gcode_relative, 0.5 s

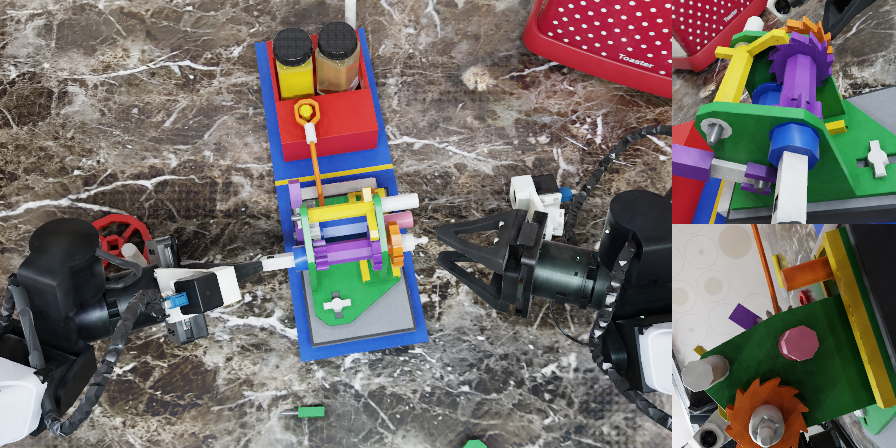R 260 -116 105, 31 93 -21, -30 -11 -95, 44. L 237 92 111, 35 -89 -28, -89 -22 -41, 0. Camera 1 -2 853, 36 1 -93, 0 -100 -1

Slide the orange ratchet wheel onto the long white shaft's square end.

T1 G91 G1 X47.7 Y-131.6 Z-11.7 A-29.8 B-11.2 C-5.7 S44.4
